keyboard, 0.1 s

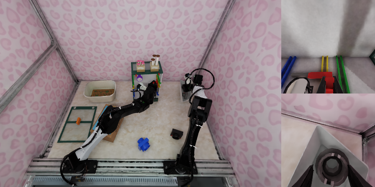R 410 814 768, -5 68 73, 97 -15 20, 59. L 105 681 685, 24 1 97, 1 -100 0, 13. Camera 880, 0 77 64, 100 0 0

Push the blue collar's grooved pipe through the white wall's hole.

R> a8 r11 s9 q1 x1 L> x13
